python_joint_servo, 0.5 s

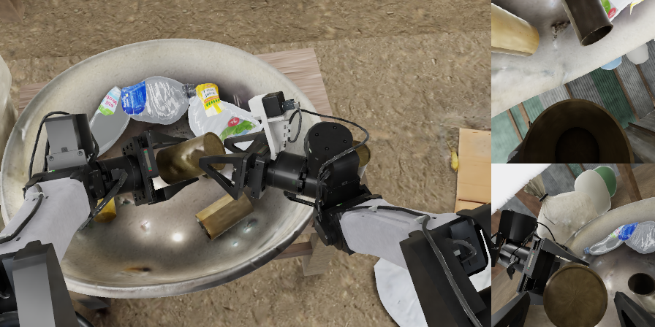R joints 24 99 40 49 -45 29, 341 78 235, 35 93 -12, 72 -34 -60, 87. L joints 12 90 47 -15 63 -99, 345 138 198, 43 -81 -40, 87 26 41, 62. Camera -2 20 863, 46 3 -89, 2 -100 -2
right.servo_j([0.425, 1.723, 0.702, 0.850, -0.788, 0.513])
right.gripper.move(0.087)
left.servo_j([0.217, 1.564, 0.824, -0.255, 1.091, -1.722])
left.gripper.move(0.062)

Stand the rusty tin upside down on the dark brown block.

right.servo_j([0.464, 1.775, 0.764, 0.790, -0.763, 0.520])
left.gripper.move(0.021)
